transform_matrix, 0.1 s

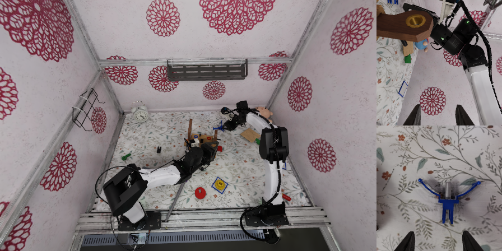R 534 -199 81, 37 40 -84, 70 -71 -3, 47. L 288 -79 219, 66 -73 -17, 18 -6 98, 36. Camera -133 65 891, 64 -1 -77, -3 -100 -1
right matrix: 0.604 0.705 0.372 0.534 0.580 -0.709 0.402 -0.199 0.547 -0.027 -0.836 0.081; gripper: 0.047
left matrix: 0.728 0.180 0.662 0.288 0.679 -0.059 -0.731 -0.079 -0.093 0.982 -0.165 0.219; gripper: 0.036

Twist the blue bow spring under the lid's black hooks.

right matrix: 0.633 0.668 0.391 0.546 0.572 -0.744 0.344 -0.204 0.521 0.006 -0.854 0.072; gripper: 0.048
left matrix: 0.728 0.181 0.662 0.288 0.680 -0.059 -0.731 -0.079 -0.093 0.982 -0.166 0.219
